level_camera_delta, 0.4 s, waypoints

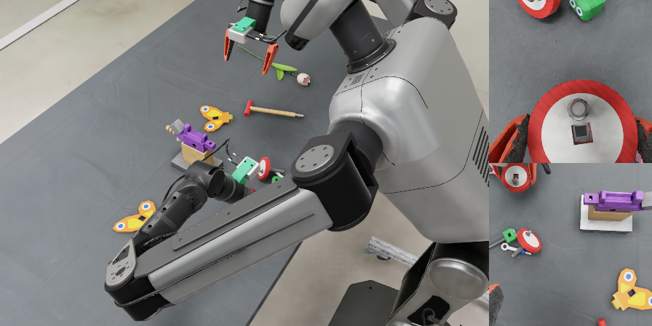R 2 681 943, -26 89 -38, -86 -4 51, 97. L -1 923 724, 36 82 45, 77 0 -63, 60. Camera 983, 0 74 67, 100 0 0

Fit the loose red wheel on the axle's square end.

R500500500500500500500 L477475496501500501459
